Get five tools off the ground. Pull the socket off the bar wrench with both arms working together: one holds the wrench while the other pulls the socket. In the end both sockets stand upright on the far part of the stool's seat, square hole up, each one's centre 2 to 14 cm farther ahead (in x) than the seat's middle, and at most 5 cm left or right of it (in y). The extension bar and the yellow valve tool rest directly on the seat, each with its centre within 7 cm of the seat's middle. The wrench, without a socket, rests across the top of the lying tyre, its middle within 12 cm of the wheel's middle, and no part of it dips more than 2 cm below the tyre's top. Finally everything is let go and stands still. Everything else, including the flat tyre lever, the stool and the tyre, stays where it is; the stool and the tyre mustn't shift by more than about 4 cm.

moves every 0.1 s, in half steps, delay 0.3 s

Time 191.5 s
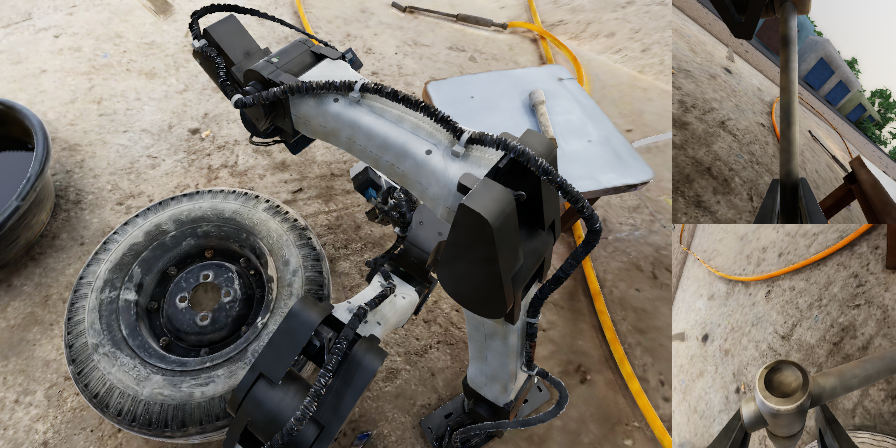C559 R488607371514566573555556438034 L520625358468496595572434522013

R500506500498500499480
R500506500498500499480
R495508497 L507496499503504499490
R491512496497498501490 L513492500504508500490
R488516496501494503490 L520488501506512501490
R486518497503490504490 L524486501507516504490
R484516497504490506490 L528478503509520504490
R480510495502488505490 L534466503512522504490
R480506495494496504490 L536458504513524504490
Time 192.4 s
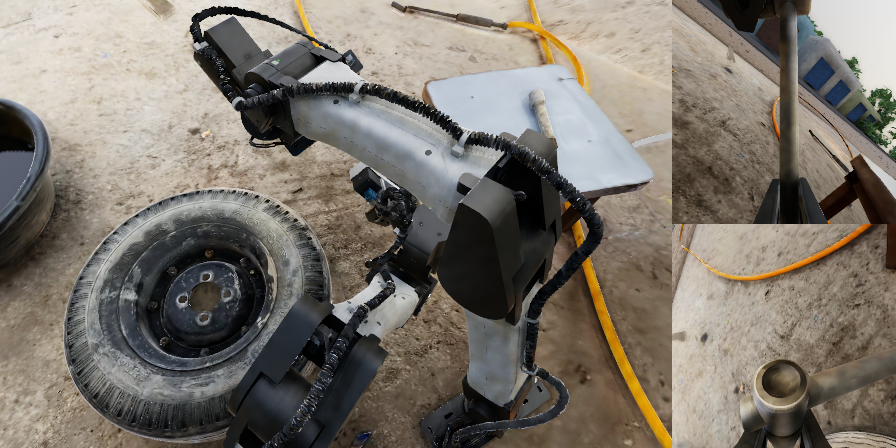C559 R488609371514566574556556439021 L520626358468496595572434522013

R480508495485504504490 L538456505513524504490
R479508492479510503490 L538456505513524504490
R480518490472514502490 L538462505512524504490
R483524489477510502490 L544468502509524504490
R487528487481506502490 L547470499507526504490
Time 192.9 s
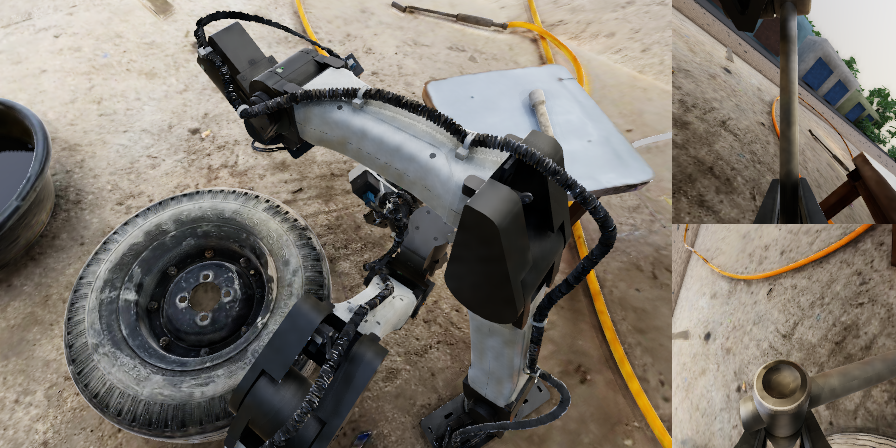C559 R488609371513566574555557439021 L520626358469494595573435520013

R487528487492496503490 L550470498507526504490
R484528488498488504490 L552470499508526506490
R484530488497488501490 L552470499508526506490
R484522488497490501490 L552464499509526504490
R484516488493492501490 L549460500509526504490
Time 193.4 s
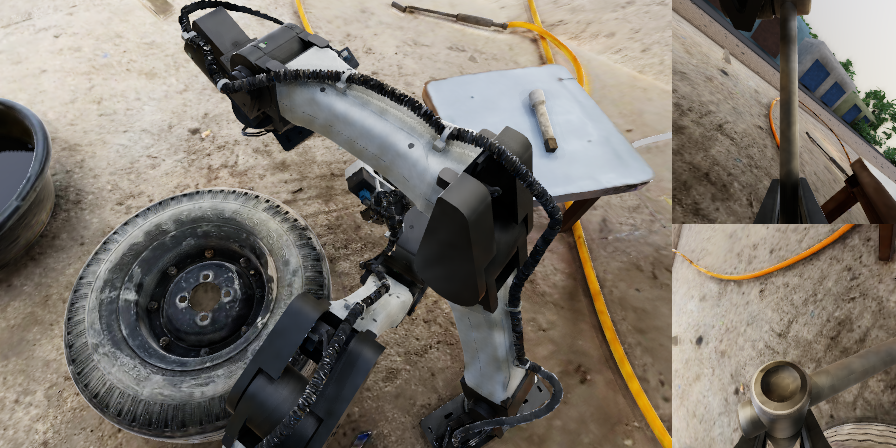C559 R487608372516570570551555434021 L519626359469493595573434519013

R485518486493492501490 L549458500509526504490
R485518486493492501490 L549458500509526504490
R485518486493492501490 L549460500509526504490
R485516486491494500490 L547460499509524504490
R485516486491494500490 L545462500509524504490
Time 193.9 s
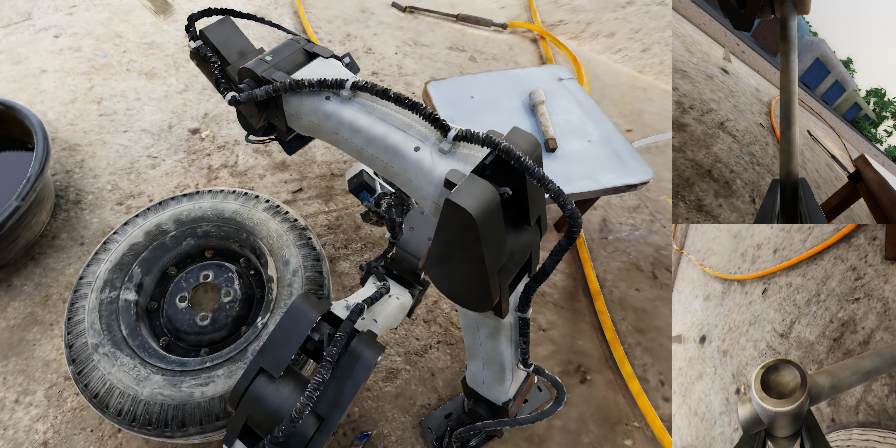C559 R487609372515568572552556436021 L519627359470494595573435519013

R485516486491494500490 L545462500509524504490
R484516488493494501490 L545462500509522504490
R484514488492494503490 L542464501507522504490
R484516488492494503490 L540466500507520504490
R482518487490494502490 L540468500507520504490
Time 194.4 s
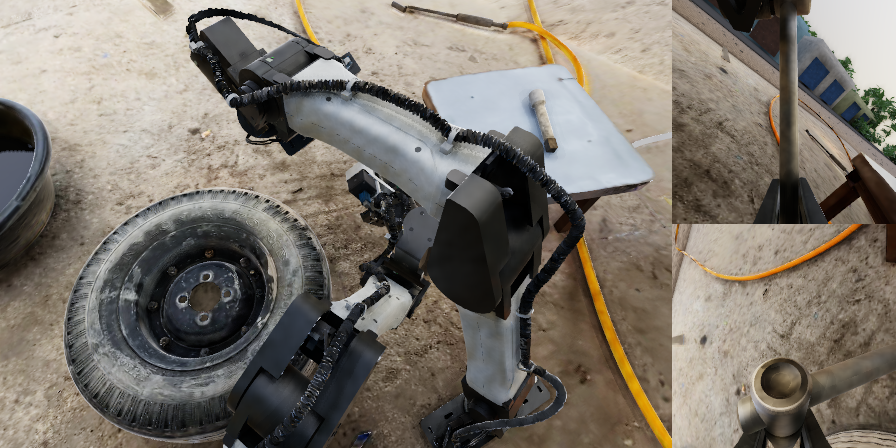C559 R487609372515567572553556436021 L519627359470493595573435518013

R501506498 L504482500503504495490
R524494519505510494490 L448498510500480487490
R530490526510512494490 L413508522497466483490
R528488525510512494490 L407512521495464482490
R524486523512512495490 L424512514495466484490
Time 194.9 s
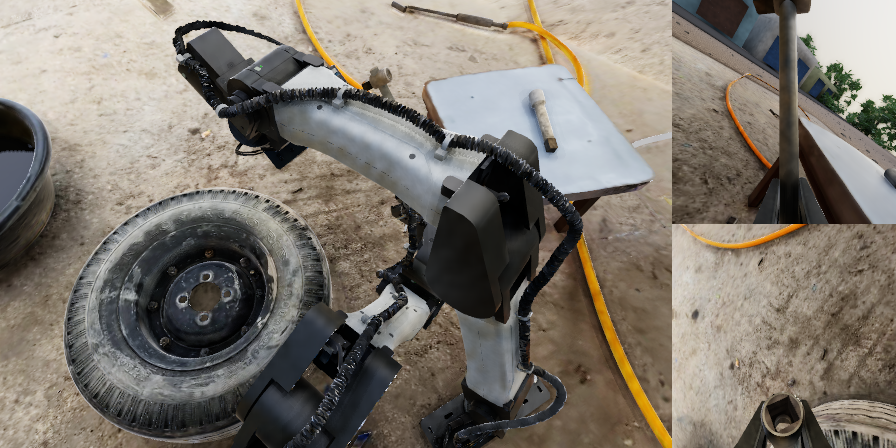C559 R481613367506574567556553436021 L537622354498488599581441494013

R516486517509510495490 L449512499495472487490
R508486511508506497490 L473512491495478491490
R503486508506504501490 L482512491496482496490
R501488503 L487510491495486497490
R499490502 L493510492496490500490
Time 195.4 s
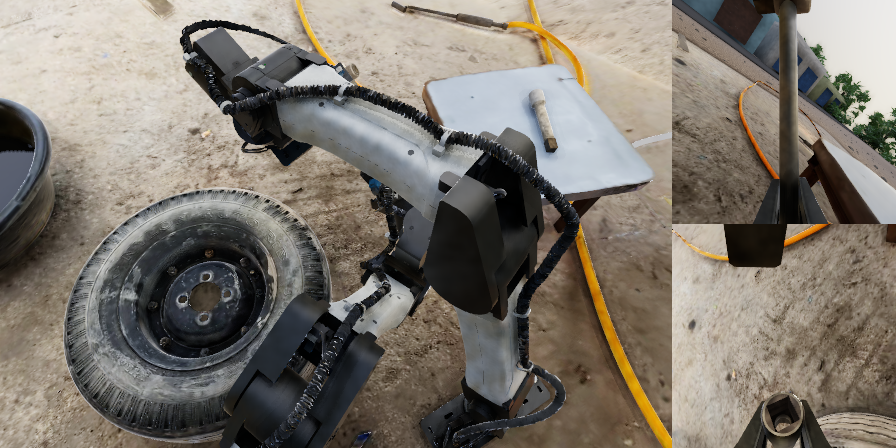C559 R484613369511572568556552435021 L527621359488488599577437501013

R497490501 L498512495496494500490
R497492501 L500510496
R497494501 L501508498
L500508500
L499508502
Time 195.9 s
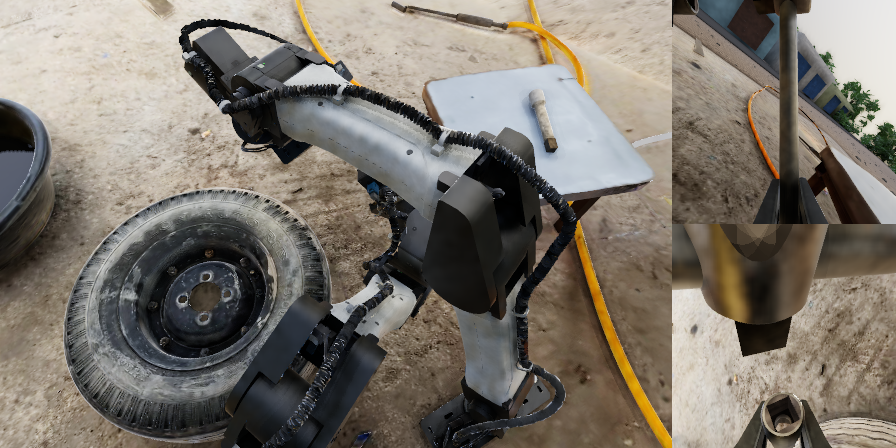C559 R485612370513571569555553435021 L525621358481489598575434507013

L501506503
L502506501
L500504500
hold
hold
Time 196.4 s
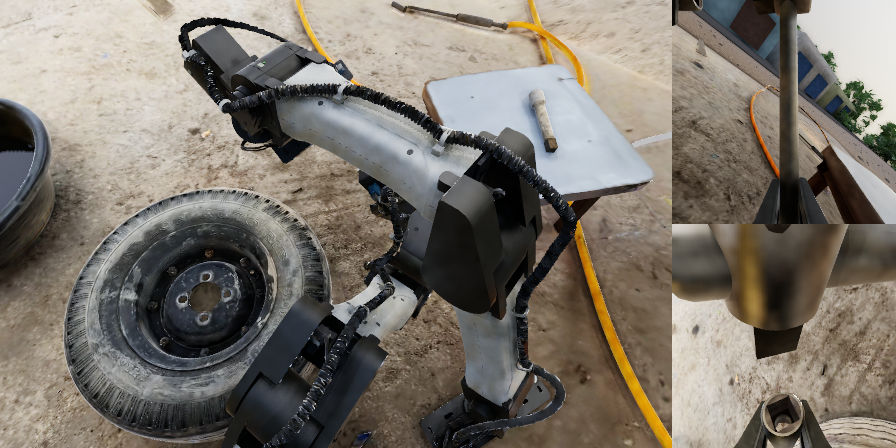C559 R485612370513571569555553435021 L525622358481490598575435508013

hold
R511488478495500493490
R524478456490500484490
R535434439489496477490
R545394431490492471490
R547354445502484474490 L487522494487502505490
R553342466509480478490 L477542489471502508490
R588374494510478471490 L436544471449502517490
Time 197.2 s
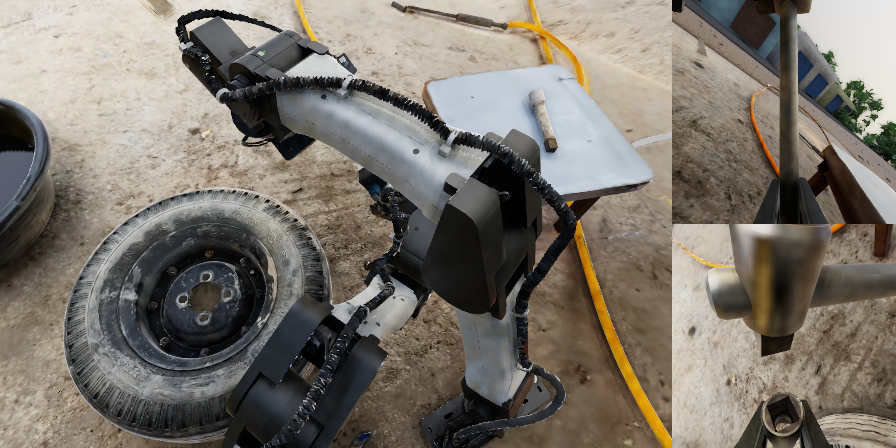C559 R487607367515572568556551434021 L525622358481490598575435508013

R616392517513480469490 L408534457434502521490
R654432536511484459490 L373504442429496523490
R665454546512484457490 L351478436429488518490
R657476553513484455490 L353486419427486517490
R642484561518482455490 L363510402421486519490
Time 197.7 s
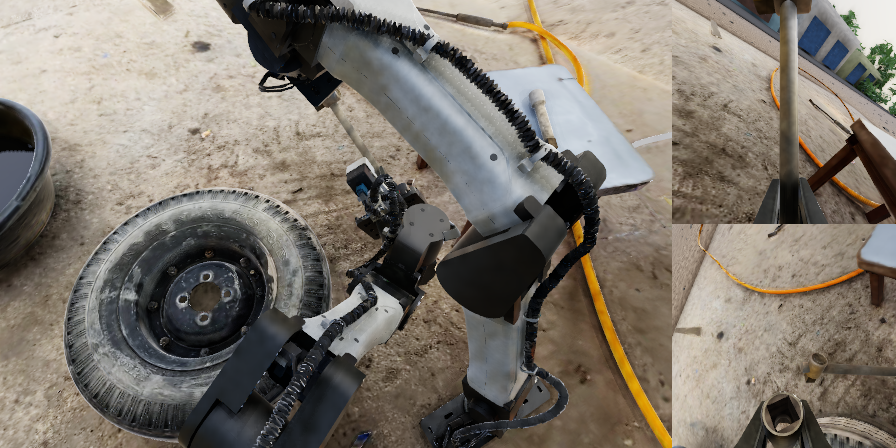C559 R499579366514564576564552444021 L518626351484513598582446520013

R629494568520482454490 L380548385411490523490
R625498573521482452490 L391570377403490526490
R621498575523484453490 L397566383404492524490
R619498579526486452490 L396538389410490520490
R615508579527488455490 L394524412426488515490
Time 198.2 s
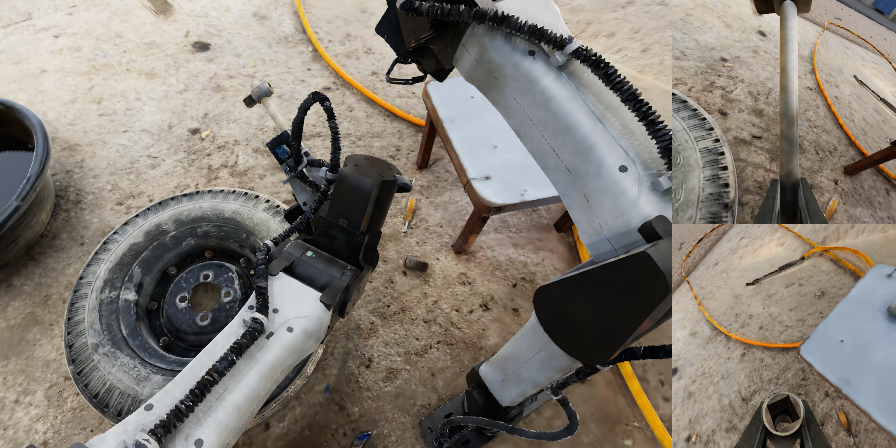C559 R536579376532555577576534445021 L494613337479548585583463541013

R610516579526492457490 L392522429437488514490
R593538577521494461490 L400552458447488516490
R578558576515494465490 L412584479451488518490
R549586573506492474490 L436596499462492519490
R529604563498492481490 L454608515469494518490
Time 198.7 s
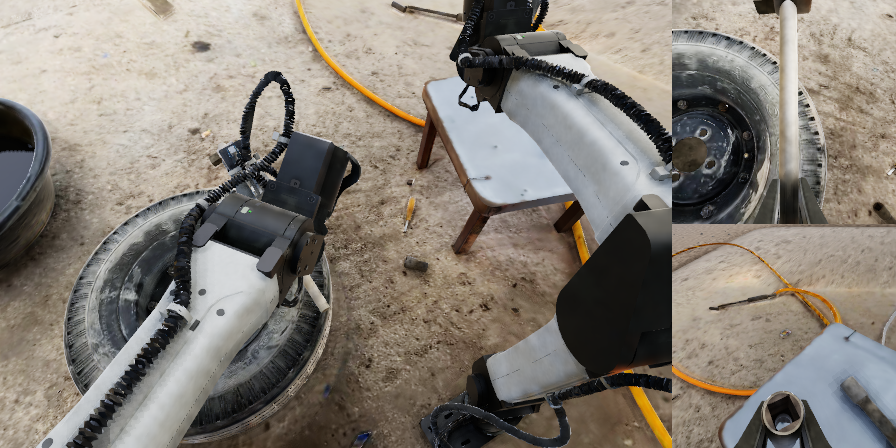C559 R565589387547541578581515443021 L478618322475580555583489555013

R507584544498490490490 L467604508472496520490
R498560530500490496490 L470594498475498519490
R492530521504490497490 L470574497482498518490
R491518518504490497490 L470560498485496517490
R490520515503490499490 L470552501487496518490
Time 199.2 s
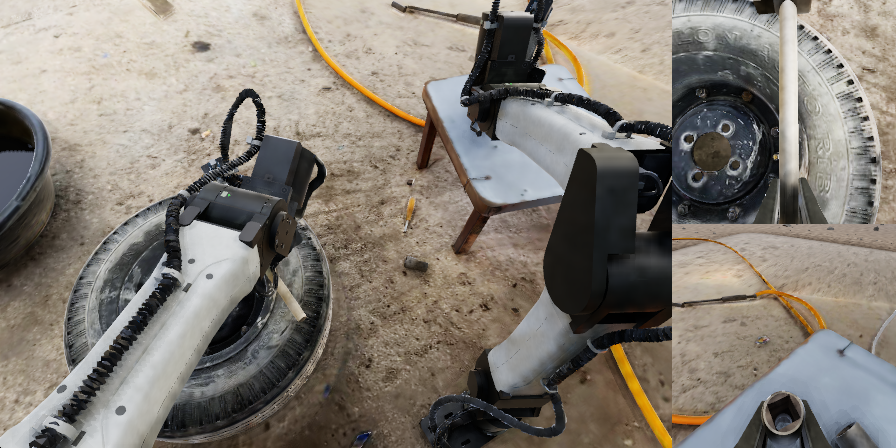C559 R576607395554536576581502441021 L471629322472587541581499558013

R489526513501490498490 L470548503487496518490
R489530513500490500490 L470548501487496518490
R489530513498490499490 L469548500487496518490
R489526513500490500490 L471544499487494518490
R489526513498490499490 L475532497490496515490
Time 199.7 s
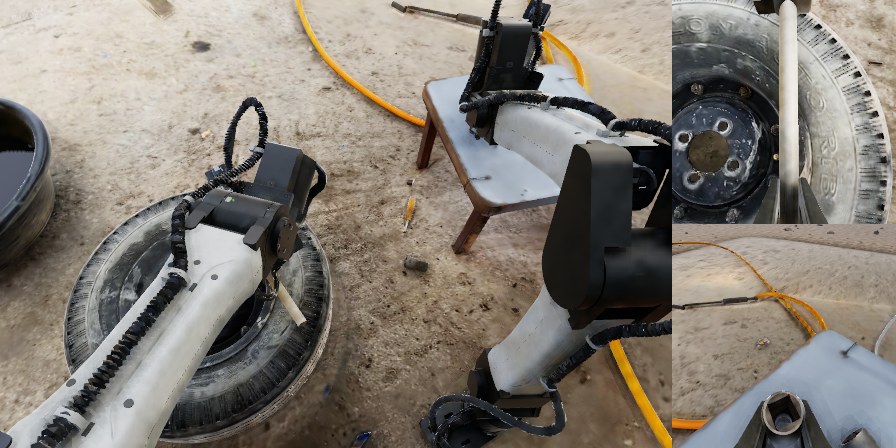C559 R577608396554534577581503441021 L471631321472588539582500558013

R489526513498492499490 L481514497494496513490
R489524513498492499490 L487508494496498507490
R489524513498492499520 L490506493496498504520
R489522513500492500520 L493504492496498503520
R489520508500492500517 L497504492497498501516
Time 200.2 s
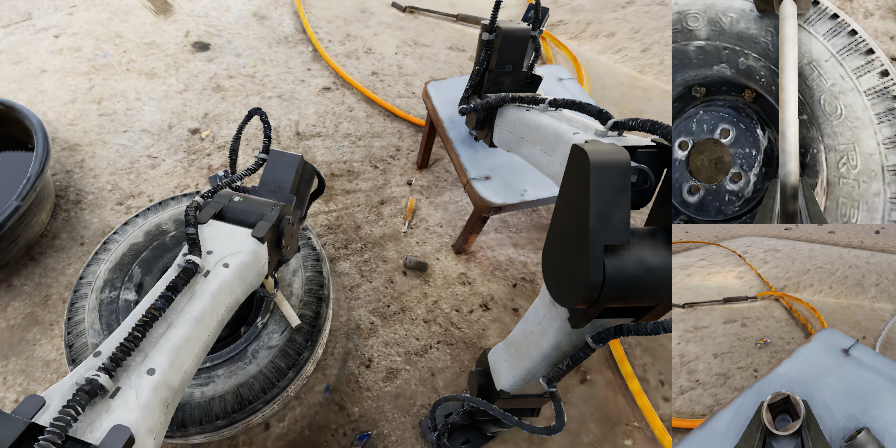C559 R577609396554534577581503442021 L468636322467587536581507558013

R491518505498494499500 L504506491
R494512504 L509508491496502496500
R496504503 L509508491496502496500
L509508491496502496500
L509508491496502496500
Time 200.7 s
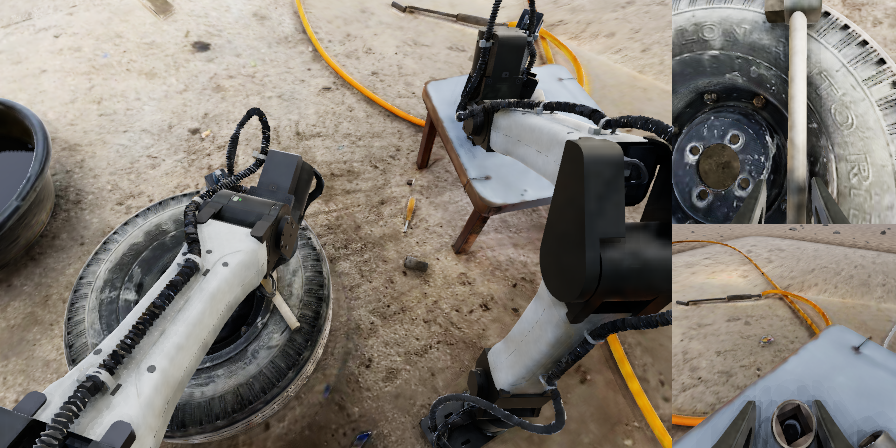C559 R576612397552534578583503444040 L466636323463586536580510560032

L509508491496502496500
L508508493496502496500
L507506495
L504502496
L504502497
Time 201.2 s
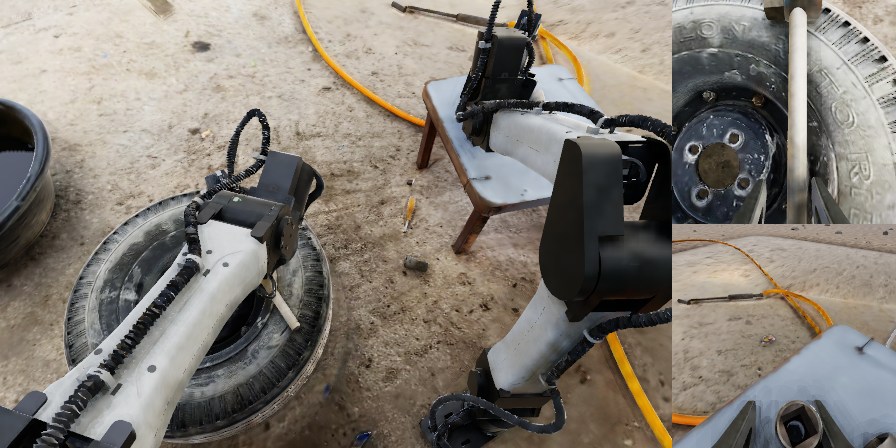C559 R575612398551534579583503445040 L466637322463586535580510559032

hold
hold
hold
R495480488 L498476499505500498509
R488460479 L498454499513500497509
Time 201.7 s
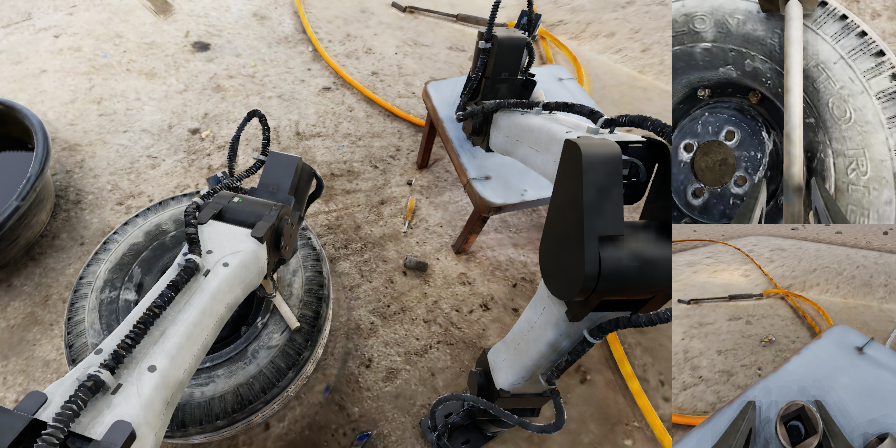C559 R575612398551534579583503445040 L467637322465587535580508559032

R482434464 L499426497520500496505
R476406455 L498398495526500493500
R459430424485494495500 L479390470516508495500
R450470402467486490500 L464394447503516495500
R434496381448474483500 L428416411490520497500
R421516365435464479500 L396436384483520498500
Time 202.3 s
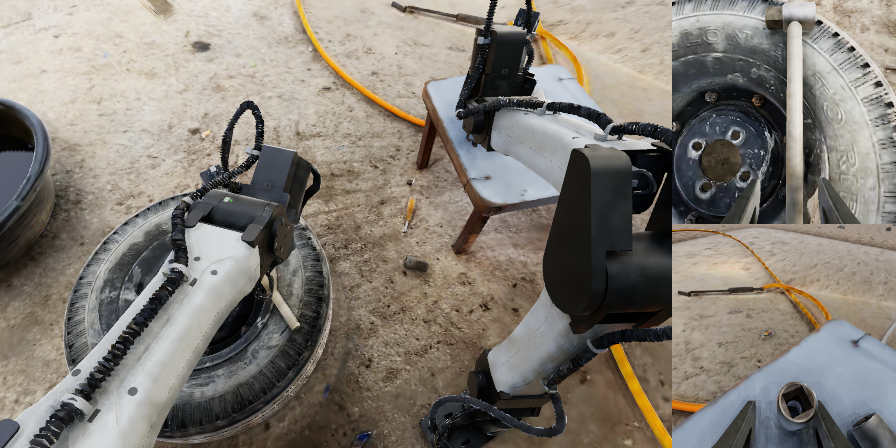C559 R573609394550537578584500446040 L467630321467586540581504559041

R416518363427456477500 L380448372482516500500
R418510364425450476500 L382450377487512500500
R425498372425448476500 L412454412496508500500
R427482377428446478500 L434460439500504500500
R430482381432444480500 L470474470502506501500
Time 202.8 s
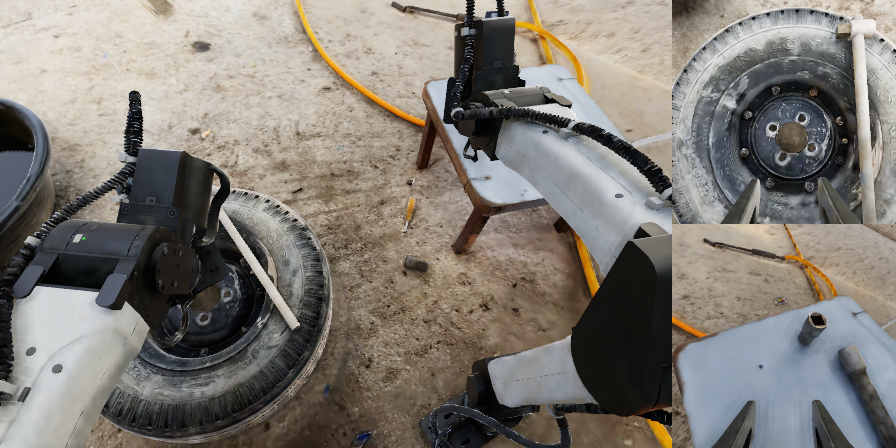C559 R557607376539555574592480467040 L449616303471589536583504556041

R434490381432444480500 L489486486502508501500
R440510386431442477500 L500488496502508501500
R446528393431440477500 L500488496504506500500
R454556404427440475500 L499486497504504500500
R460570409426440473500 L498484499506504501500
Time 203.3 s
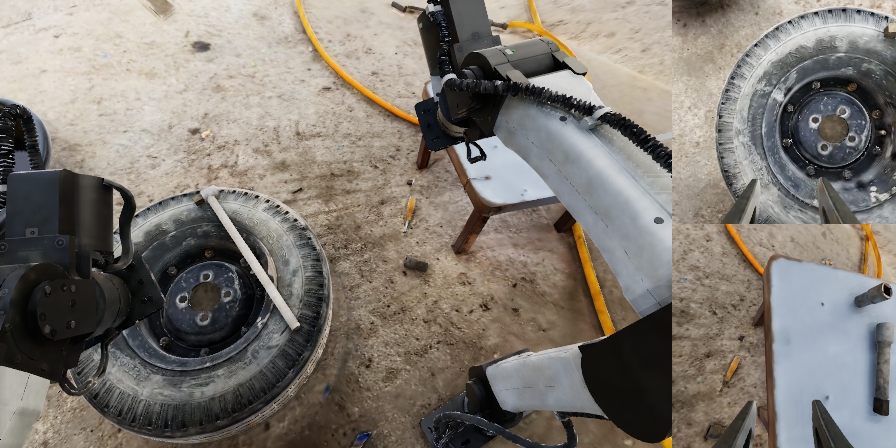C559 R541605360524576560593463510040 L438612294471589534582505557041

R472576417428440474500 L498486499
R477578424432440475500 L498488499
R487584431434442476500 L499494502
R492596431432442475500 L498498504
R498616432432444475500 L498502504
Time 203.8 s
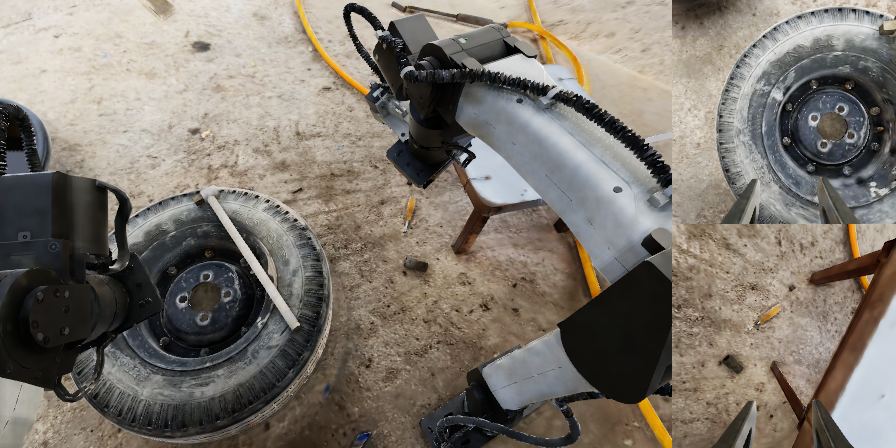C559 R530618348519592534575464556040 L438610293472589536583504555041

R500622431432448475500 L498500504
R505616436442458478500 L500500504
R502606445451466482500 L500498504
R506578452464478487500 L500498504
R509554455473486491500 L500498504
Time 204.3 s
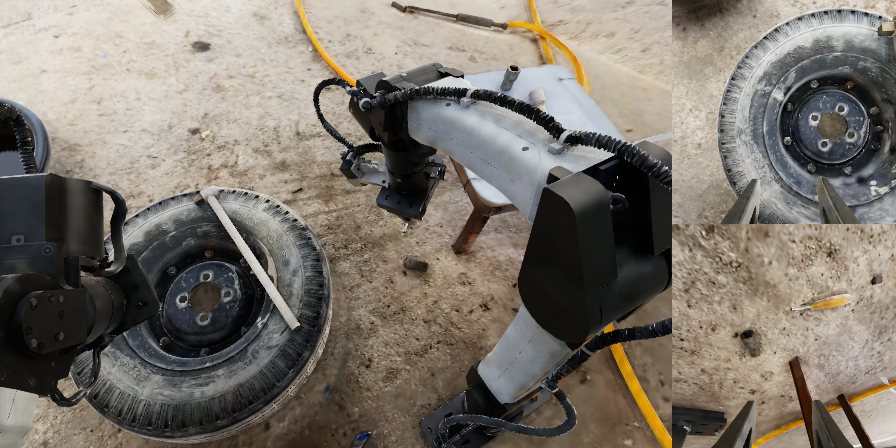C559 R528640340526596506548482586040 L438610292472589536584504555041

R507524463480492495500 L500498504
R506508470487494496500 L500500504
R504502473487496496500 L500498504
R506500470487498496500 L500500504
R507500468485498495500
